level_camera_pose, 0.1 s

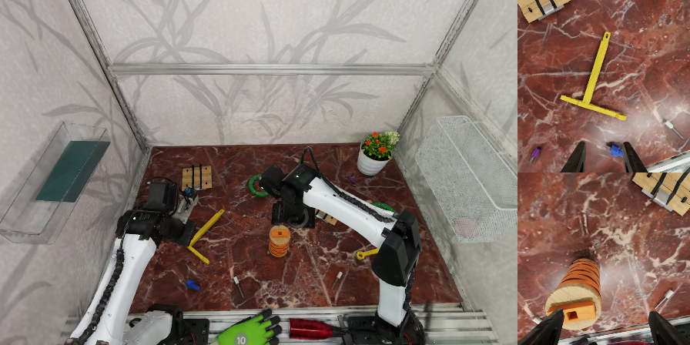R 110 732 391, 9 99 12, 99 -7 -12, 77. L -202 704 355, 14 90 40, 94 0 -34, 33. Camera 885, 0 78 63, 100 -1 0
R528683348509599512599493488077 L449676339514590540594500466033

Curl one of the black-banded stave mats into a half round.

R536680354511596524597495474077 L449676339514591540594500467034
